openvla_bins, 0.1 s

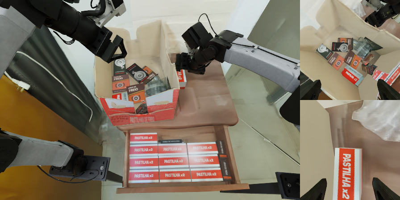R 145 -135 717, -25 11 96, 97 9 24, 74. L -107 -154 473, 42 5 91, 72 59 -37, 92. Camera 649, -4 -48 -87

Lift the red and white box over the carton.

126 127 134 129 128 128 205 128 128 128 128 128 128 255
